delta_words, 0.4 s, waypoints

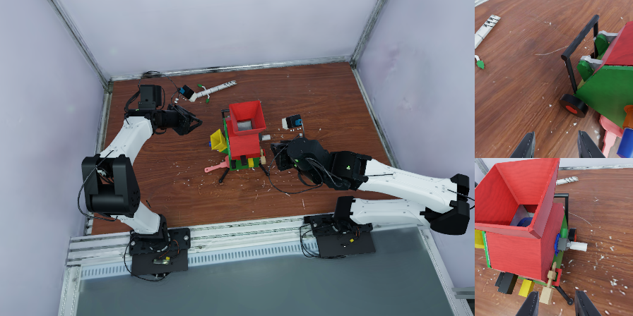R 109 706 407, -42 54 73, 91 21 36, 28. L -163 775 553, 63 64 44, 66 -16 -73, 34. Camera 936, -2 89 46, 100 2 0

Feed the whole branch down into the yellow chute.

R right 0 open 1 L right 8 down 5 away 174 tipnear 13 ccw 26 tipleft 5 close 1
